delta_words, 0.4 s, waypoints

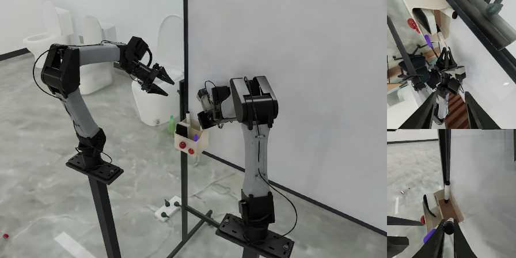R 43 657 1054, -37 57 73, 87 -7 49, 16. L -92 519 1058, 85 52 -10, 41 -53 74, 52. Camera 1695, 0 56 83, 100 -1 0

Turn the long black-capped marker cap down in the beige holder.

R left 2 down 5 away 1 tipaway 0 close 16 L right 0 tipaway 0 close 1
